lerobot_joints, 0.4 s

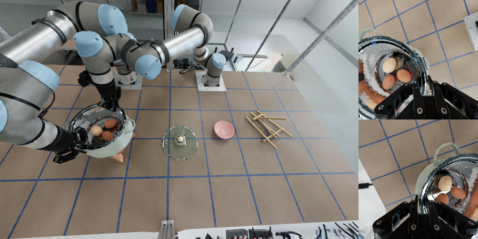R joints 81 -59 55 -82 -89 -259, 705 -347 277, -9 3 -100, -94 33 10, 24. L joints -133 -130 -46 -86 90 -295, 493 -274 276, 8 -10 -99, -94 32 -11, 30. Camera 870 11 807, -50 6 -86, 3 100 6
{"right_j1.pos": 80.6, "right_j2.pos": -58.7, "right_j3.pos": 55.4, "right_j4.pos": -82.3, "right_j5.pos": -89.2, "right_j6.pos": -259.2, "right_grip.pos": 27, "left_j1.pos": -133.4, "left_j2.pos": -130.2, "left_j3.pos": -45.9, "left_j4.pos": -86.5, "left_j5.pos": 89.9, "left_j6.pos": -294.7, "left_grip.pos": 34}

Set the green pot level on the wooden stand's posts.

{"right_j1.pos": 80.6, "right_j2.pos": -58.6, "right_j3.pos": 58.2, "right_j4.pos": -85.1, "right_j5.pos": -89.2, "right_j6.pos": -259.1, "right_grip.pos": 0, "left_j1.pos": -133.3, "left_j2.pos": -130.0, "left_j3.pos": -48.8, "left_j4.pos": -83.6, "left_j5.pos": 89.9, "left_j6.pos": -294.7, "left_grip.pos": 0}
